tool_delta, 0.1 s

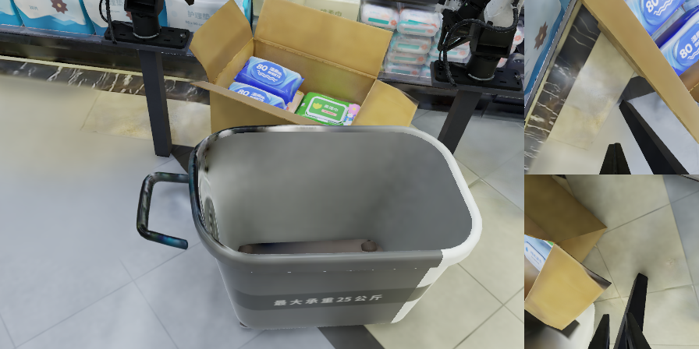R 514 815 1144, -32 95 1, 93 31 21, 13. L -159 778 1259, 24 97 -8, 36 -17 -92, 0. Camera 1203, 3 76 64, 100 -4 0

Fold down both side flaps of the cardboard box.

R493492542509496492490 L503509500495502502500
